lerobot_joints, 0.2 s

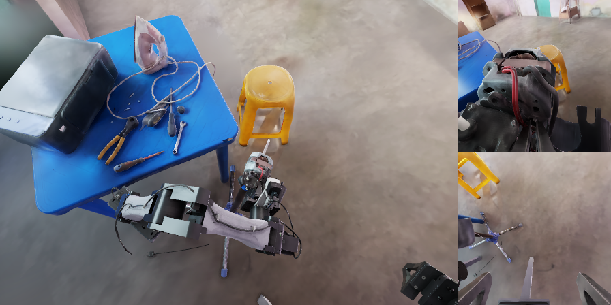R joints -14 76 99 -85 -5 -12, 271 -358 299, 46 0 -89, -1 -100 0, 92. L joints -66 130 92 -67 -69 -93, 306 25 77, 82 47 -33, 41 -88 -23, 6. Camera 88 -12 803, 32 23 -92, 60 -80 0
{"right_j1.pos": -14.0, "right_j2.pos": 76.4, "right_j3.pos": 98.8, "right_j4.pos": -85.2, "right_j5.pos": -5.3, "right_j6.pos": -12.1, "right_grip.pos": 100, "left_j1.pos": -65.7, "left_j2.pos": 130.3, "left_j3.pos": 91.7, "left_j4.pos": -66.7, "left_j5.pos": -69.4, "left_j6.pos": -92.7, "left_grip.pos": 7}

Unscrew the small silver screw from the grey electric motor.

{"right_j1.pos": -14.0, "right_j2.pos": 76.4, "right_j3.pos": 98.8, "right_j4.pos": -85.2, "right_j5.pos": -5.3, "right_j6.pos": -12.1, "right_grip.pos": 100, "left_j1.pos": -65.5, "left_j2.pos": 128.4, "left_j3.pos": 90.8, "left_j4.pos": -64.7, "left_j5.pos": -66.2, "left_j6.pos": -96.7, "left_grip.pos": 0}
